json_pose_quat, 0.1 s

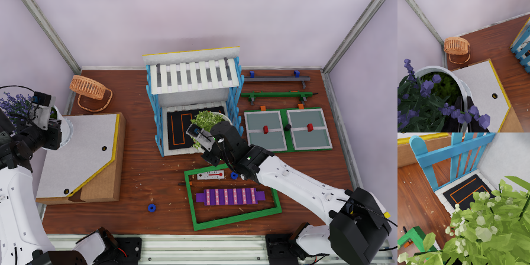R 316 -3 142, 52 52 -68, 82 -54 20, 6. L 336 423 265, 76 -2 -65, -21 -95 -22, 9. Camera 9 11 875, 42 0 -91, -2 -100 -1
{"right": {"position": [0.316, -0.003, 0.142], "rotation": [0.101, -0.789, -0.468, -0.386], "gripper": 0.006}, "left": {"position": [0.336, 0.423, 0.265], "rotation": [0.056, -0.898, 0.141, -0.413], "gripper": 0.009}}

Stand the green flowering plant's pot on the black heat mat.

{"right": {"position": [0.355, 0.003, 0.152], "rotation": [0.106, -0.778, -0.471, -0.402], "gripper": 0.000}, "left": {"position": [0.337, 0.423, 0.265], "rotation": [0.056, -0.898, 0.142, -0.412], "gripper": 0.000}}
